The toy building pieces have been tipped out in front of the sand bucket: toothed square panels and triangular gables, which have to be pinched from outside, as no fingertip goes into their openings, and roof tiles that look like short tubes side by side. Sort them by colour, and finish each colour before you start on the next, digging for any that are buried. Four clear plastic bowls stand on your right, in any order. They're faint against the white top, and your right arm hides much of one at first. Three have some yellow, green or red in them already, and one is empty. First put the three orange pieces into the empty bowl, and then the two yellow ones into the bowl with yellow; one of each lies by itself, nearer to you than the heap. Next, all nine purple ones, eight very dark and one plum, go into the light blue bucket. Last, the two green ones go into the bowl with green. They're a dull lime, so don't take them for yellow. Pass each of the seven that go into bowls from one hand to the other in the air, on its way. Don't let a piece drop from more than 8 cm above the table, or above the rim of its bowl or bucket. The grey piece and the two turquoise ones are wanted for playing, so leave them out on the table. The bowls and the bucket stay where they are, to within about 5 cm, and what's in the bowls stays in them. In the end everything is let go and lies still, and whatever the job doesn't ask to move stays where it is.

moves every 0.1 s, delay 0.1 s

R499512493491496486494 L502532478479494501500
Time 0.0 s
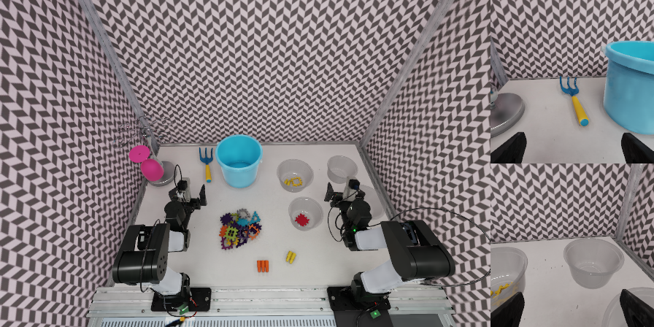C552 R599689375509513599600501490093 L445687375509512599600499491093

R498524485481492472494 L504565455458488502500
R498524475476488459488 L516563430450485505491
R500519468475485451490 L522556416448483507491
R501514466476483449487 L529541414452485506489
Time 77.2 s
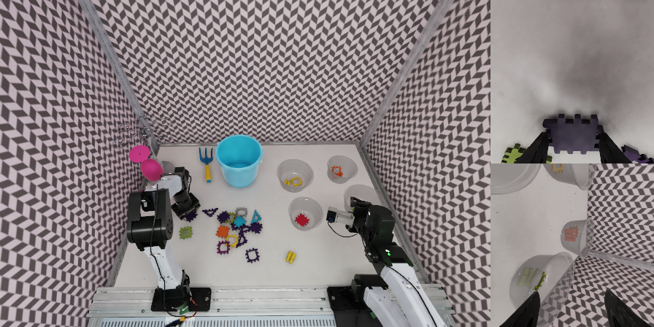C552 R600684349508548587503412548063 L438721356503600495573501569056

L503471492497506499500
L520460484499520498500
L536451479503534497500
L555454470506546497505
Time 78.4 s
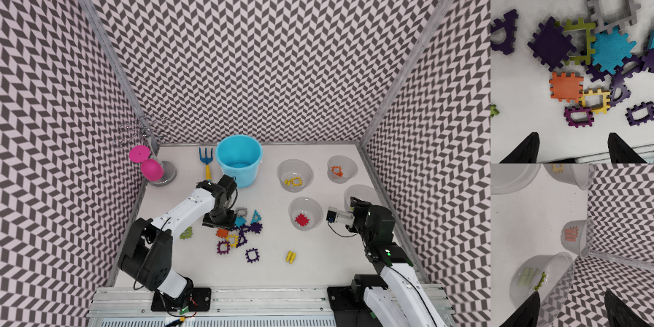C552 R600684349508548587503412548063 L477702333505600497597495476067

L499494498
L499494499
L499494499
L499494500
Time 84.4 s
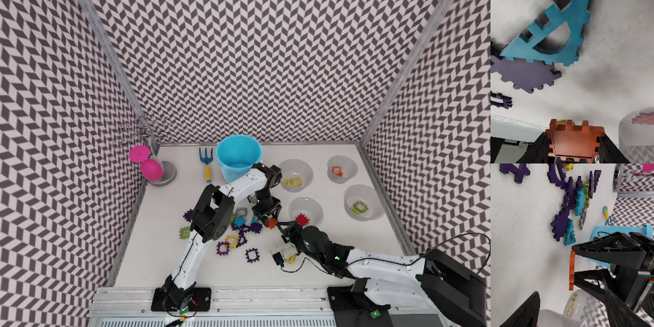C552 R532702333442551564465414536063 L526709341525589461576507564048

R482504520502501503500 L501490497
R487508516501501501500 L501492498
R490501510 L501494498
R493497507 L501496499
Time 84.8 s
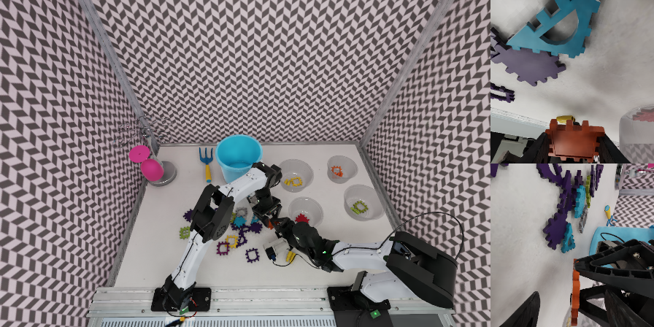C552 R528706338443551565465414537063 L526708340525588459575509565048

R495494504 L501496500
R495494504 L501496501
R496495503 L501497502
R496496503 L501497502
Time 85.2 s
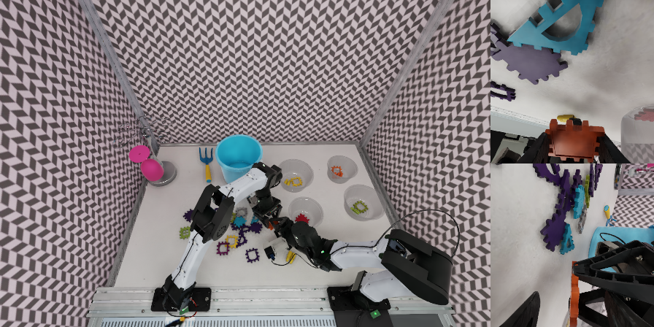C552 R527706339443550565466413537063 L526708339525588459576509565048

R497497503 L500497501
R498499502 L500498501
L500498501
hold
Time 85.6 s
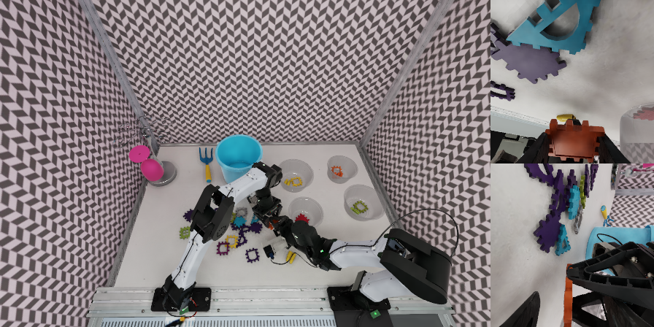C552 R526705340442549565467413536063 L526707340525588459576508565048

hold
hold
hold
hold
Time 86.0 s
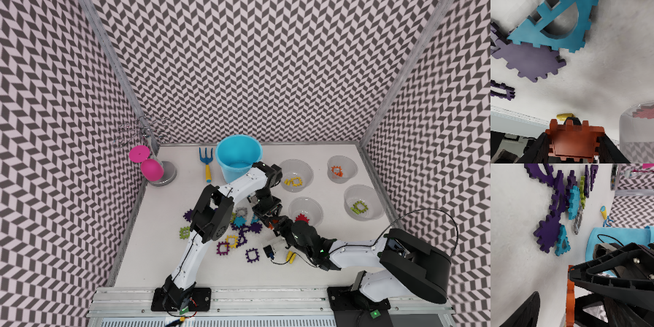C552 R526705340442548565467413536063 L526707340526588459576508565048

hold
R500500500500500499460
R500500500500500499460
R500500500500500499460
R500501499499500499476
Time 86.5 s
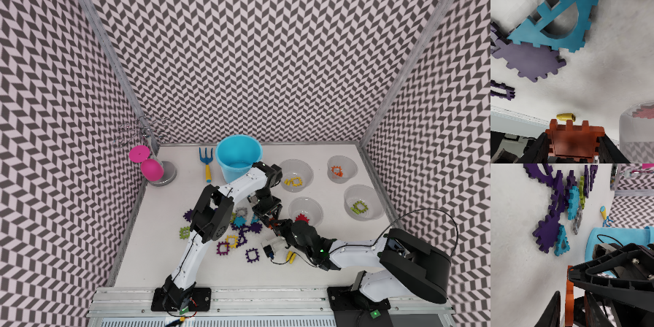C552 R526705340442548565467412535019 L526707340526588459576508565048

R501501499499500499487
L499502499
L499502498
L498502498
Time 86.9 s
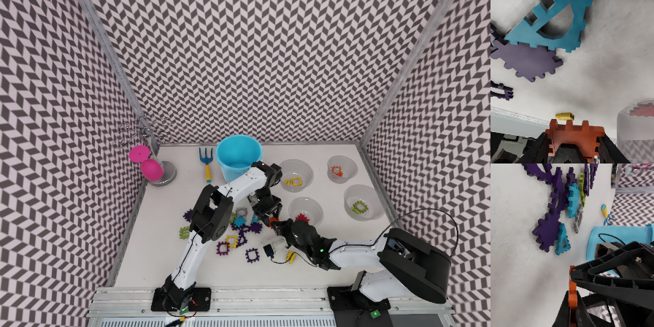C552 R526705340442549566468413537004 L526706340527588460576507565048

L498501498500500501520
L498501498500500501520
L492492504501503502516
L485483509502505503500
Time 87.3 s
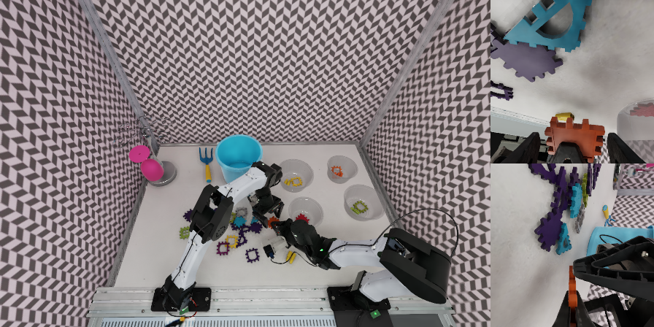C552 R526705340443550565465413536004 L526706340526588460576507565066

R514507487495501496496 L466476517515510504500
R528517474489501490496 L448476521526516504500
R536500467485501489496 L426478515533519507500
R541486465480502488496 L420477514538521507500
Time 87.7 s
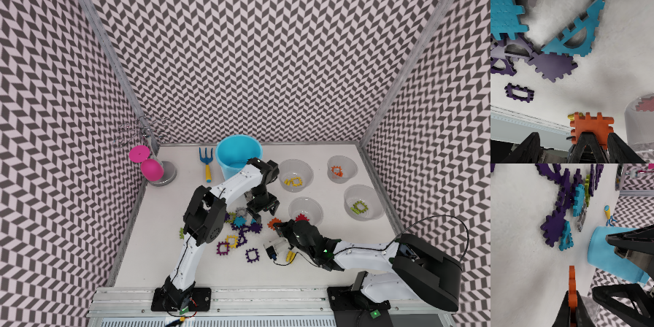C552 R530703337444553564462415537004 L517700341519593469581503558066

R541468486480505493496 L420480508538522507500
R539458507479509497496 L421485505536522507500
R549478529478514497496 L433490506531517506500
R553498536476516496496 L445492507526511505500
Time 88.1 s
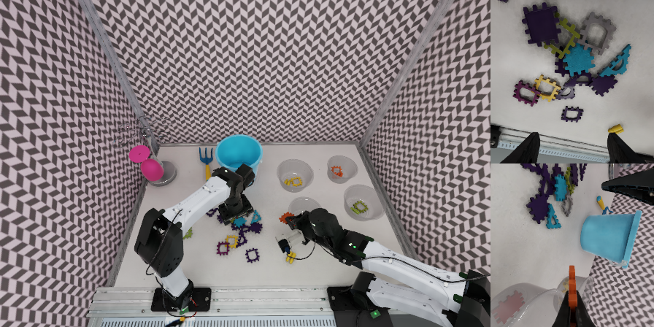C552 R540684339448558563466418547004 L490691336511599498590491542066

R558514538474517494496 L485499505520510503500
R557518538473517494496 L516507499515509502500
R557514539474518495496 L547514489514515502500
R558512539475518495496 L564517480515519501500
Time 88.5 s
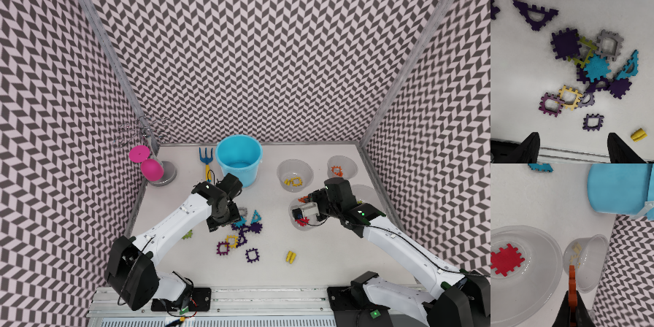C552 R560682356466572560477432569004 L484690332508599514595488529066

R558512537474519495496 L570518474515521501500
R559513535473519495496 L571519473515521501500
R559514532472520495496 L570522473515520503500
R560515529470521495496 L570523472515521504500
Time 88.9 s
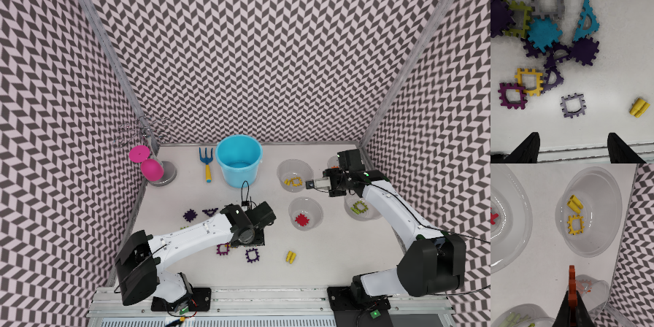C552 R580681374483585550492448585004 L505695318511597521599489498066

R560516525469521495496 L572520472515521503500
R560516523468522495496 L577515472515522502500
R558519530473522496496 L569512475513518500500
R555522538478521496496 L560512478510515499500
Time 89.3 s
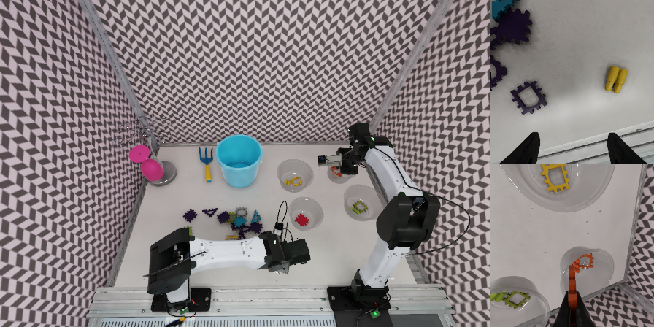C552 R599679391496593535508465593004 L526702303511596527595498470066

R542538538487516497496 L536508492507508499500
R530551535494512498496 L522504502505504499500
R515564514494507500496 L512502509505501499500
R508564511496505500496 L510502510504501499500
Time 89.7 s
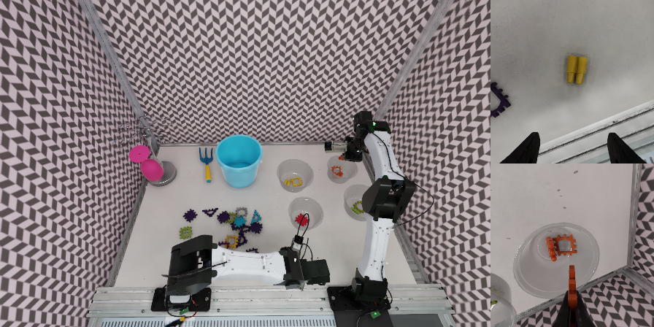C552 R612686407504595530520470593004 L536704297514595529592499460066

R504562500494503501496 L509503509504501499500
R502553494493503501496 L508504509504501499500
R502537495495503501496 L508503508503500499500
R501524496496503501496 L506502506
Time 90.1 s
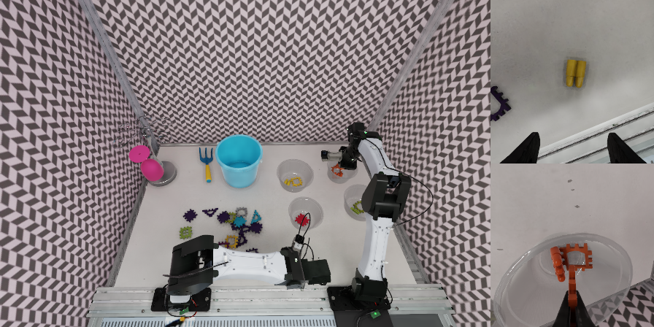C552 R612702407503597524521475595004 L537705298514594531591500460066

R502516498497503500496 L505500504
R502515497496503501496 L502499502
R502515495496503501528
R502514495496503501528
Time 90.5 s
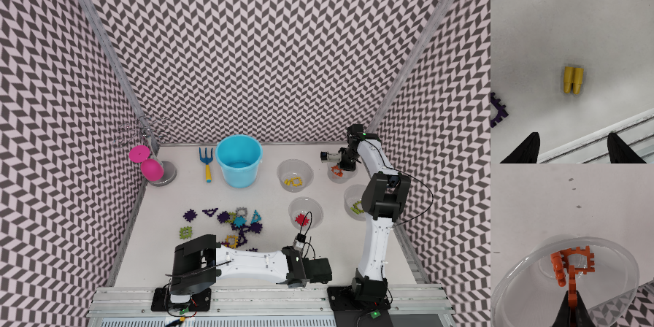C552 R612703407503597525521475594008 L538705299515593533592500460066

R499506486492502501520
R498496477489502501500
R498478475489501501500
R498460477491501501500
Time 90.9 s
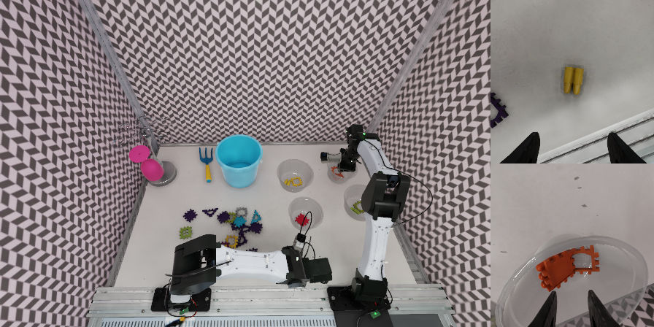C552 R612702405503598521523479595031 L538705299515593533592500460066

R500455490498501500500
R501461498501500500500
R500483496
R500500493495500500500
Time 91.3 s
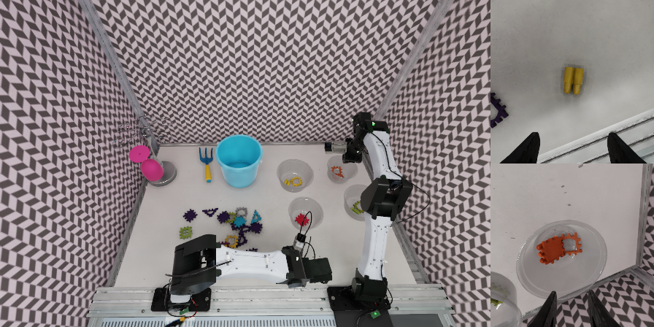C552 R612686406504596527523473594031 L538705299515593533592500460066

R500511489493500501500
R500510490494500501500
R500508493496500500500
R500506494496500500500
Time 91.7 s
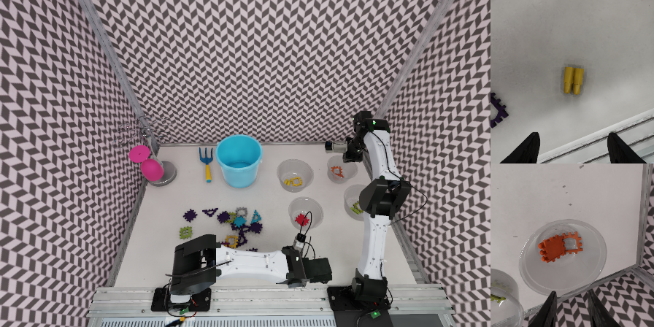C552 R612686405504597524523476594031 L538705299515593533592500460066

R501503496
R501500498
hold
hold
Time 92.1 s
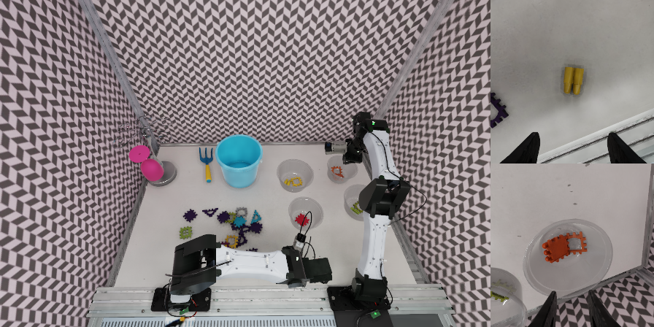C552 R612687404503598522523478595031 L538705299515593533592500460066

hold
hold
hold
R507487509519502495510 L502502498499514503500
R514473517537503490509 L504503497498528506500
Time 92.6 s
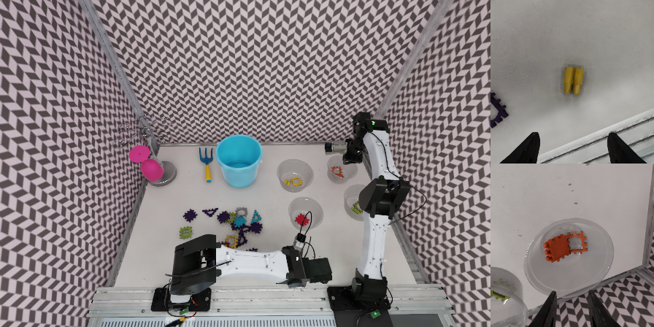C552 R612688404504598521523478595033 L538705300515593533591500459066

R516463486546504487519 L504504499497541509500
R518436474557505484515 L503505500496548510500
R517434456558504484516 L501505501495550511500
R514443446554503484508 L500505500495551511500
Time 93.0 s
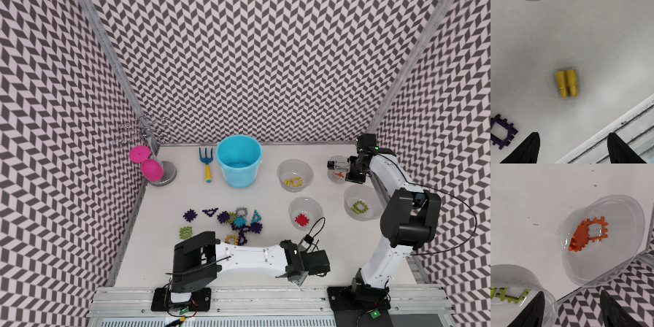C552 R615691386513590541524457587056 L539706301516595525573506432066

R512462440548502485505 L501505499495551510500
R509475434542502486500 L503505499495551510500
R509483441535503489500 L505506501495551509500
R508487449528503491500 L505508501495551508500
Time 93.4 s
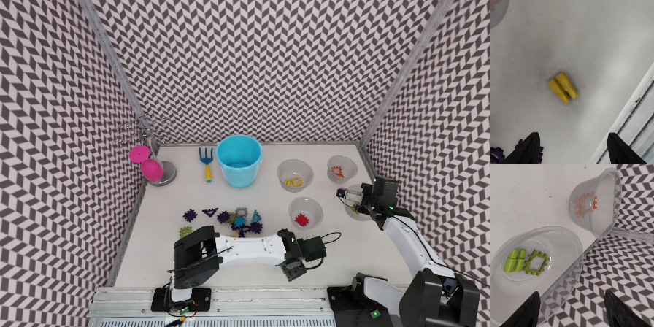C552 R618688358524567570520426564063 L538707304515598514536508407066

R506485476520502493500 L504509502494551507500
R501487494513499496500 L505510502494551505500
R499485506510498497500 L507512504494551503500
R498489507507498498500 L508514505494550501500
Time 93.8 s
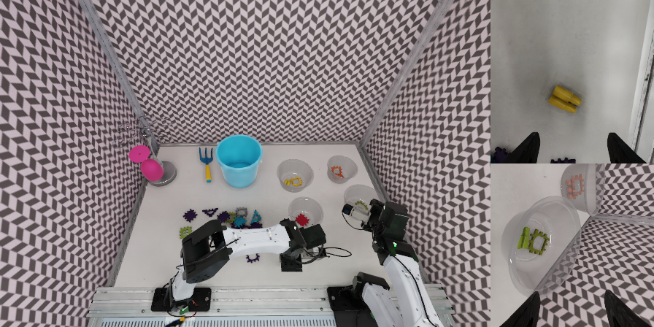C552 R620686347531553578518416550063 L540709308513599505492506401066

R498489506507497498500 L510519506494545500500
R498490505507498498500 L511523506494539499500
R498492505506498498500 L510526502495524499500
R498493503505499499500 L510526498496512498500
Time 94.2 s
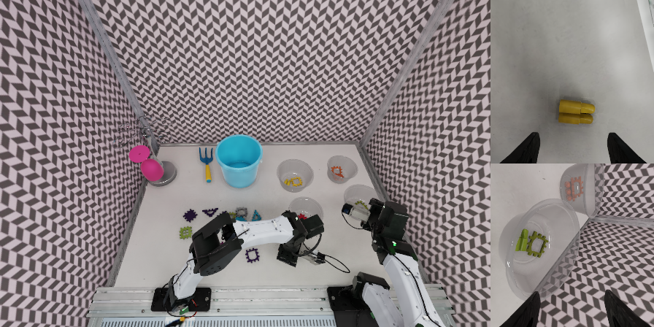C552 R620686348531552580517415549063 L542715313511599497455502411066

R499492502504499499500 L508521493496505498500
R499495502 L504519491496502499500
L500516490495502501500
L498514489495502501500
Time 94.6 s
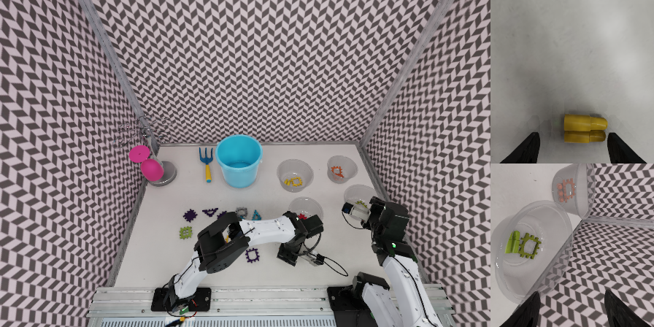C552 R620684349531548582516412545063 L543719314512599496451503413066

R500503499 L499511489495502501500
R500503499 L499508490496502500500
R500502499 L499507490496502500500
L499508490496502501500
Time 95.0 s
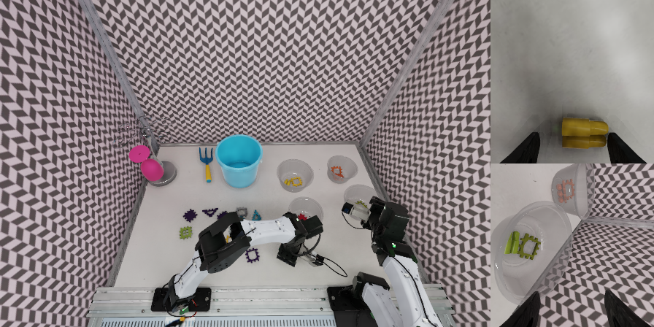C552 R620684349530548582516412545063 L543721314511599496451502413066

L499506492496502501500
L500505494497501500500
L499503496
L499503497
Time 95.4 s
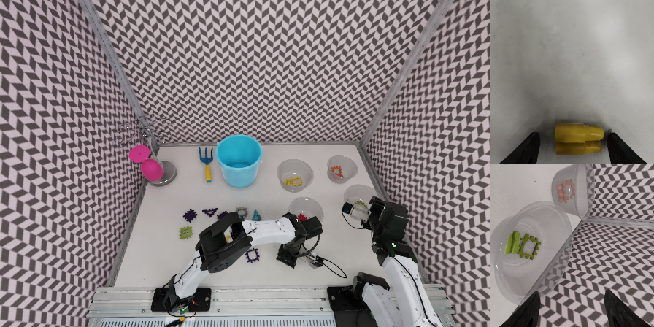C552 R620684349530548582516412545063 L543722312511599493450500413066

L499503498
L498503498
L498503498499500501460
L498503498499500501460
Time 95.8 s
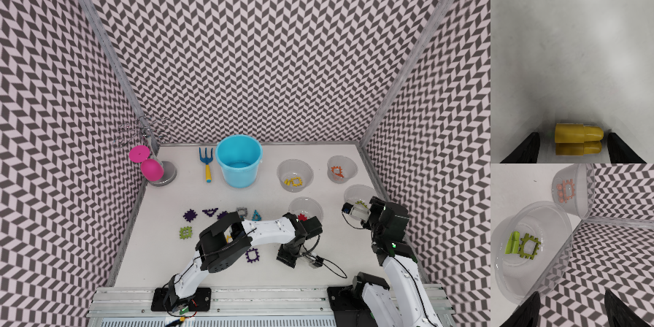C552 R620684349530548582516412546063 L543722312512599493450500414058

L497503499500500501470
L497503499500500502481
L497503500500500502481
L497502500500500502481
